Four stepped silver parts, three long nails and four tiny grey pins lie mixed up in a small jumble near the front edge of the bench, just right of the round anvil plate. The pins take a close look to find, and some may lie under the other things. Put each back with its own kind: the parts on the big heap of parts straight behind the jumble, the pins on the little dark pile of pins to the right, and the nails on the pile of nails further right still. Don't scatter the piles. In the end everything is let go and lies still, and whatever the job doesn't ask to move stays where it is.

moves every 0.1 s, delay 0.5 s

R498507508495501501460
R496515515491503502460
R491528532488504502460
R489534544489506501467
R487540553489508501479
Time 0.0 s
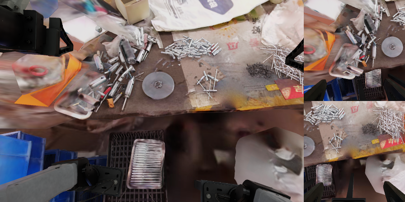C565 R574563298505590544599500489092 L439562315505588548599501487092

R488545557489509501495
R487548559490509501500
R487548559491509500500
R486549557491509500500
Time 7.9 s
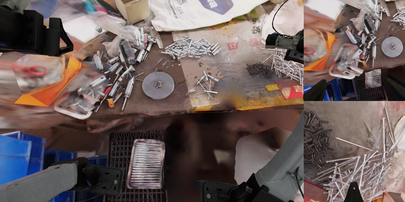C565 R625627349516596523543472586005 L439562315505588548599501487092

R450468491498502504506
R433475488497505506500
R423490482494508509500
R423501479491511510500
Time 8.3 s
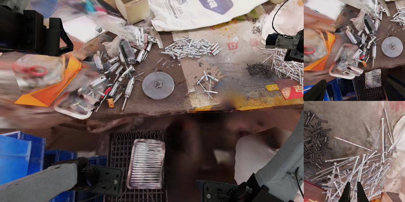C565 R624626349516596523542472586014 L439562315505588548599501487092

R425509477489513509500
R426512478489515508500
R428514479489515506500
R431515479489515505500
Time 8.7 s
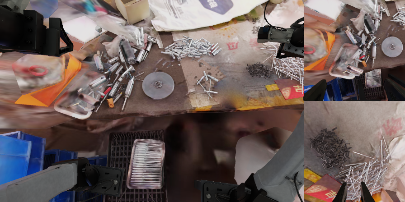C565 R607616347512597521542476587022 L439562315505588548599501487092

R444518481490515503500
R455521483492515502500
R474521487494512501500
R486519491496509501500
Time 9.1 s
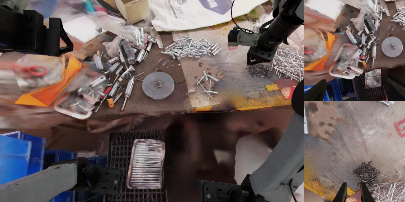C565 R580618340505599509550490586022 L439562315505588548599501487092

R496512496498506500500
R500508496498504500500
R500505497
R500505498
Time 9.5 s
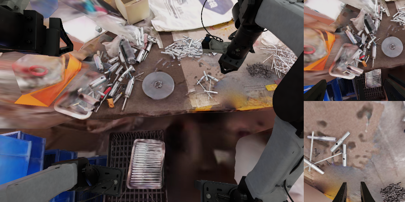C565 R559625335502600498560500580022 L439562315505588548599501487092

R500505498
R500504498
R500504498
R500505498
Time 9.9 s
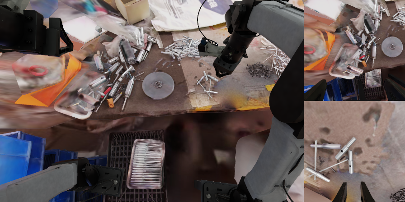C565 R558626334502600498564500577022 L439562315505588548599501487092

R500504498
R500504498
R500505498
R500505498
R500504498
R500504498
R500504498
R500505498
R500505498
R500504498
R500505498
R500505498
R500504498
R500504498
R500504498
R500504498
R500504498
R500504498
R500504498
R499511497
R497518497499498500500
R497521498
R497522498499497500500
R499522498498498500500
R500523496496498500500
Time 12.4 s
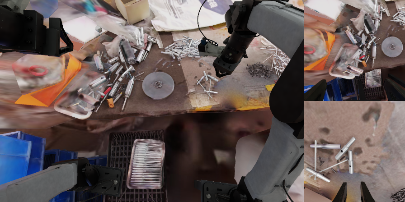C565 R558627334502600498564500577022 L439562315505588548599501487092

R500523496495498500500
R500524495494498500500
R500523495494498500500
R500522495494498500500
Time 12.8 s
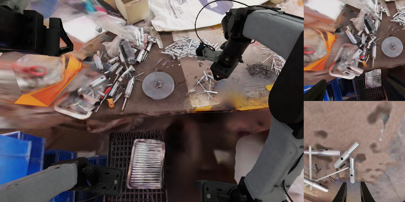C565 R557632334502600499564499577022 L439562315505588548599501487092

R500525494493498500500
R500528493493498500500
R500528493493498500477
R500529492492498500477
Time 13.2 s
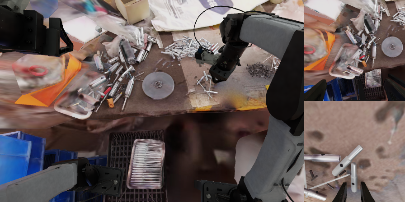C565 R557635333502600497564501577022 L439562315505588548599501487092

R498529489491498502493
R498529490491498502493
R498528490491498502493
R498529490491499502493
R498528490491499502493
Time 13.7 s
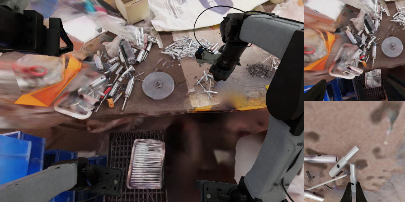C565 R557635334503600498564499577007 L439562315505588548599501487092

R498529490491499502493
R498529490491498502493
R498529490491498502493
R498511494495498502493
R498493498499498501493
R498484499
R498474500
R493464516506497501493
R489457530511496501493
R478460547516490501493
R470468557518485501493
R465484562517480501493
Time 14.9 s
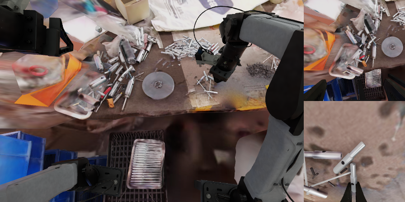C565 R557634331503600492564504577007 L439562315505588548599501487092

R464502562515478500493
R465516559514476498493
R466518557514475498493
R471520548512475496493
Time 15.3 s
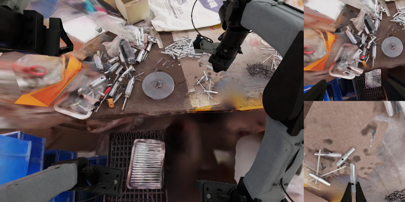C565 R552621343503600508558492581007 L439562315505588548599501487092

R476523540511476496493
R484524525506480496493
R490524514502484496493
R494516509501489497493
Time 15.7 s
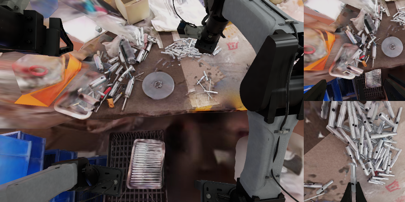C565 R541621361501597524542478588007 L439562315505588548599501487092

R496508508501492499493
R496503507502495500514
R497502507502496500507
R502486507504498501500
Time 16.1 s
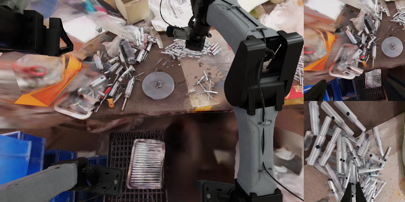C565 R534628371498594534522467592007 L439562315505588548599501487092

R506470507506499501500
R510463495503499501506
R512456484501499500506
R518455466498500500500
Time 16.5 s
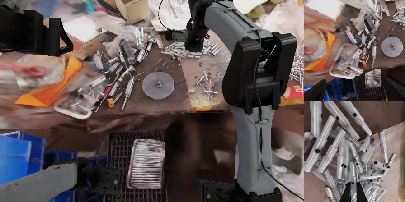C565 R534630372498594534517466593017 L439562315505588548599501487092

R524463452495501500500
R528478442491502499500
R528489440489503499500
R526497438487503499500
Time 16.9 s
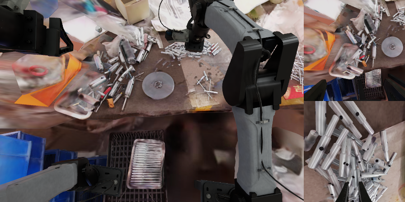C565 R534627369499595532516469594019 L439562315505588548599501487092

R526500438487503500500
R526504441488503500500
R525506444489503500500
R520510453491502501500
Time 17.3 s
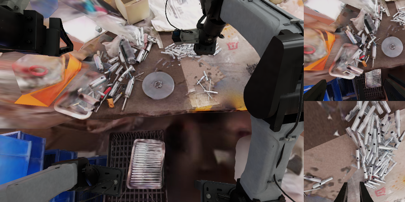C565 R540619353501597524518477595019 L439562315505588548599501487092

R516514462493501501500
R511513477496500501500
R507511490
R504504498
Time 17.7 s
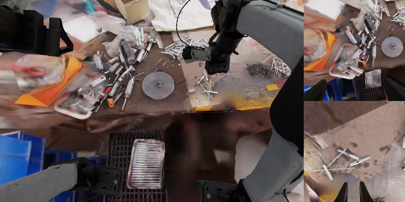C565 R549622329503600505524495597019 L439562315505588548599501487092

R503498500
R503495502
R503495502
R503495502
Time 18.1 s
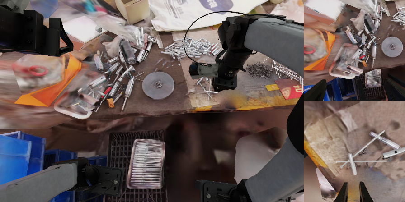C565 R553628318504600496526503597019 L439562315505588548599501487092

R503495502
R503494502
R503494503
R502495502
R501497502
R501497502
R501497502
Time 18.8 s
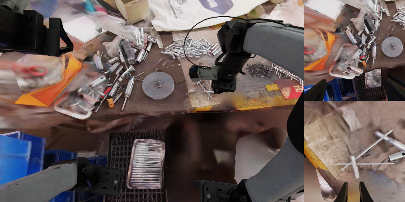C565 R553629317504600496525503597019 L439562315505588548599501487092

R501497502
R501497502
R501497501
R500497501
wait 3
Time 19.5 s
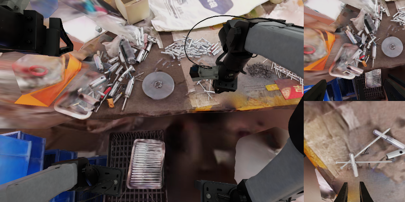C565 R553628318504600497525502597019 L439562315505588548599501487092

R495505501500493501500
R491510502500486501500
R491514501499485500500
R493516498498486500500
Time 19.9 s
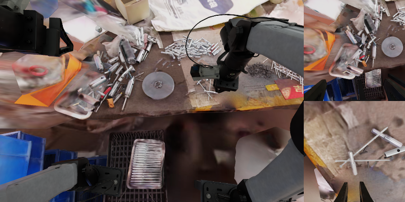C565 R554628318503600498525501597019 L439562315505588548599501487092

R494517497497490500500
R495519496496494500500
R495522495495496500500
R495526494494498500500
R495528492492498500500
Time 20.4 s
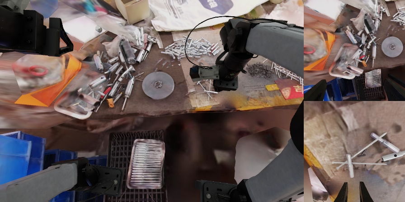C565 R553629320502600501514498599019 L439562315505588548599501487092

R495527491491498500500
R495525491492498500500
R496523491492499500500
R496523491492499500500
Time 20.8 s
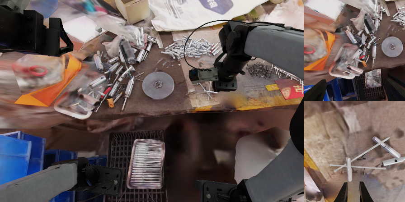C565 R553631320502600502510497599019 L439562315505588548599501487092

R496523491492499500500
R496522491492499500480
R496523491492499500480
R496523489492499500493
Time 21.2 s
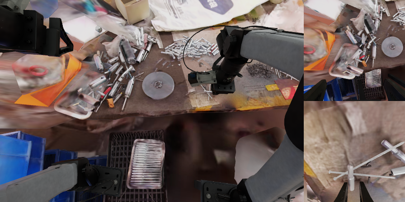C565 R553635319502600499510501600019 L439562315505588548599501487092

R496523489491499500493
R496523489491499500493
R496523489491499500493
R496523489492499500493
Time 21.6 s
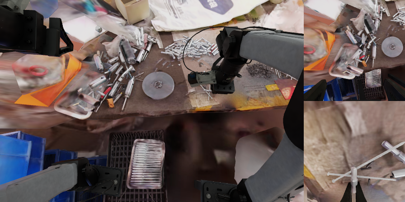C565 R553635319502600499510501600007 L439562315505588548599501487092

R496523489492499500493
R496523489491499500493
R496523489491499500493
R499507493495500500493
R503491497499501500493
R502482499
R500473501
R496463520506500500493
R493459536510500500493
R485465557513499501493
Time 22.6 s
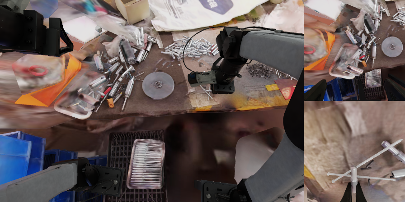C565 R553635319502600498510502599007 L439562315505588548599501487092

R480474569514499501493
R473493576513498501493
R470508574510499501493
R470517573510499502493
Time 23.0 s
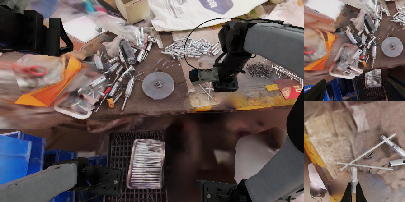C565 R553626321502600500510500600007 L439562315505588548599501487092

R471519574512499502493
R475524562510499502493
R477529551508500502493
R482532531503500501493
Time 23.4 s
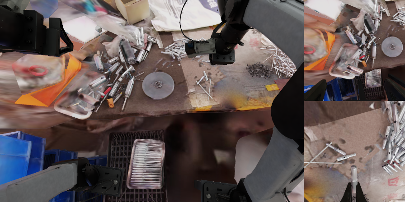C565 R547617346501598519507481598007 L439562315505588548599501487092

R485533518
R489525508
R491518506
R492512505500501501514
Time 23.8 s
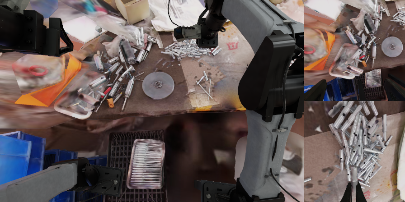C565 R541620366499595533505467594007 L439562315505588548599501487092

R492511505500501501507
R497496504501502501500
R502480504503503501500
R502474500503507503509
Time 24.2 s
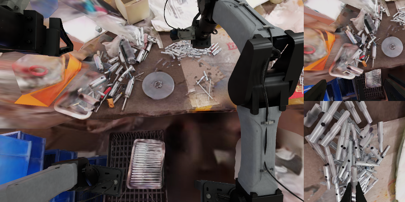C565 R538626372498594535504466594007 L439562315505588548599501487092

R501471497502510504509
R503471486497519507500
R505472479494527509500
R507477476492535510500
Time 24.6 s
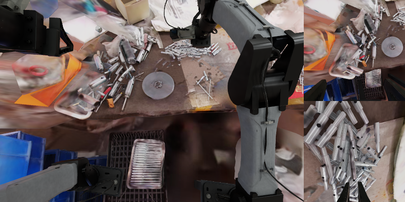C565 R538625372498593536504464593014 L439562315505588548599501487092

R509482476491541511500
R509489475491546510500
R509494475490550509500
R509501471488551507500
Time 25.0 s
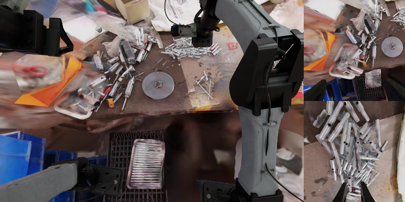C565 R539621368499595530513470594022 L439562315505588548599501487092

R508508469487552506500
R508516470488551504500
R507519472489549502500
R505517480492544501500
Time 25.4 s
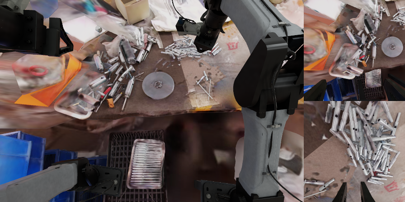C565 R542618358500599517549485586022 L439562315505588548599501487092

R504515487496540500500
R502510494499530500500
R502506496500521500500
R501500500501513500500
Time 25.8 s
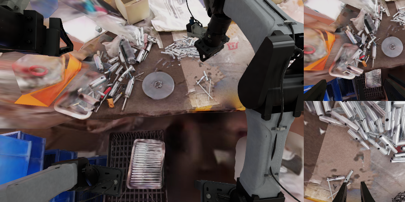C565 R545623347502600500587499550022 L439562315505588548599501487092

R501497500501508500500
R501496501501505500500
R501496501501504499500
R501496501501503499500
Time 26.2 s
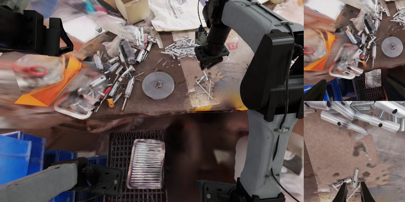C565 R546629344501600495598500522022 L439562315505588548599501487092

R501496501501503499500
R501496501
R501496501
R501496501
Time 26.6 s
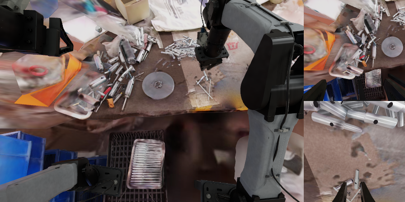C565 R546629344501600495598500518022 L439562315505588548599501487092

R501496501
R501496501
R501496501
R501497501
R501497501
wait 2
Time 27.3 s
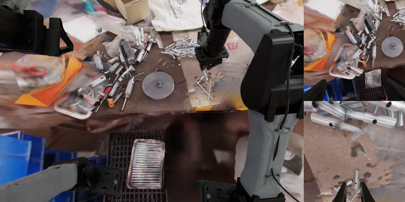C565 R546629344501600495599500516022 L439562315505588548599501487092

hold
R503505500
R504511499
R505517498
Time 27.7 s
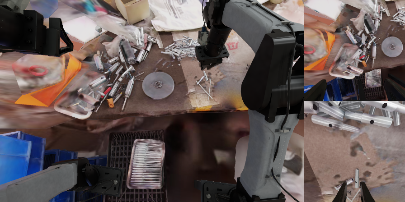C565 R546628344501600496599500515022 L439562315505588548599501487092

R506521496
R505522495
R503523495497499500500
R502521494495498500500
R502520495495498500500
R502524494494498499500
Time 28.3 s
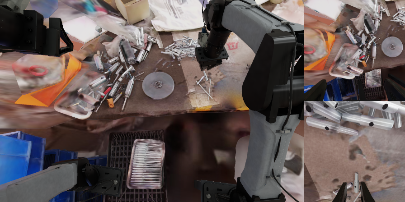C565 R546631344501600497599500514022 L439562315505588548599501487092

R502528493493499499500
R502531492492499499500
R502534491491498499500
R502533491492498499477
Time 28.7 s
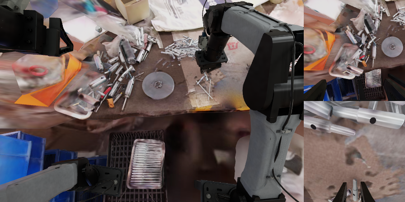C565 R547634344501600497599500514022 L439562315505588548599501487092

R502531491492498499477
R502531491492498500494
R502531491492498500495
R502531491492498500495
R502531491492499499495
R502531491492499499495
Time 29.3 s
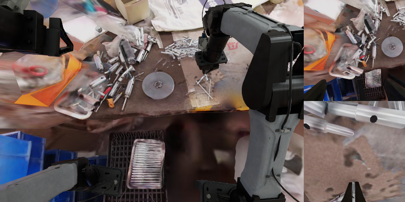C565 R547635343501600496599499514006 L439562315505588548599501487092

R502531491492498499495
R502531491492498500495
R502531491492498500495
R501512495496498500495
R501493499500499500495
R501484500
R501475501
R495465514506496500495
R490461523510493501495
R476465536515484501495
R465472545518475500495
R453485549520465498495
R449502551520460496495
